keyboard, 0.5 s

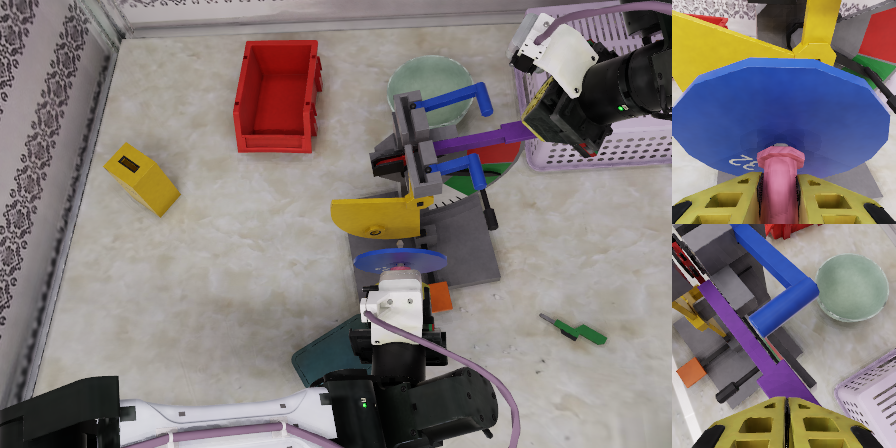R 140 584 377, -53 79 31, 51 0 86, 0. L -13 700 228, 5 32 94, 100 -7 -3, 15. Camera 853, -12 91 41, 99 13 0

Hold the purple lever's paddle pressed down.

R> a1 L> a11 f26 w2 k3 q8 x15
